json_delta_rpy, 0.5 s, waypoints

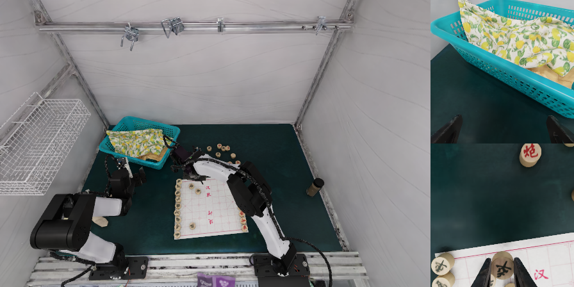R 369 28 49, 39 0 -92, -8 -100 -4, 24. L 376 330 79, 88 21 -42, 24 -97 1, 93. Camera -127 -52 872, 64 -1 -77, -2 -100 0

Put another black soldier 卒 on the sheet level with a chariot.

{"right": {"position": {"x": 0.2, "y": -2.8, "z": -17.6}, "rotation": {"roll": -1.7, "pitch": 2.0, "yaw": 0.0}, "grip": 0.21}, "left": {"position": {"x": 0.1, "y": 0.0, "z": 0.2}, "rotation": {"roll": 0.1, "pitch": 0.0, "yaw": 0.0}}}
